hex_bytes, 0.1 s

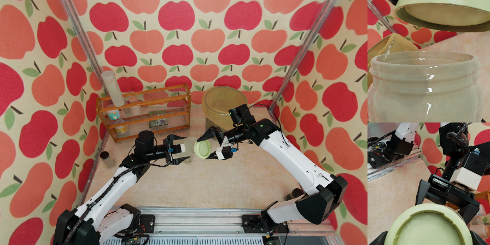R 82 549 337, -90 38 -21, -43 -73 52, 78. L 6 610 379, 93 21 32, 16 53 -83, 80. Camera 883, 0 76 65, 100 0 0

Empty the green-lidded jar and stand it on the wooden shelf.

7DB80D82D7E48067DD57280080080080580480E5A6
